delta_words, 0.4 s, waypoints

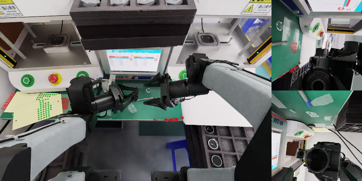R 44 406 226, -87 48 10, -7 9 -99, 69. L -5 418 231, 89 22 41, 20 -98 9, 45. Camera 548, 0 86 51, 100 0 0

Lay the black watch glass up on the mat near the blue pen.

R left 1 up 3 tipleft 1 close 1 L left 1 up 6 away 2 tipaway 2 ccw 1 tipleft 1 close 7
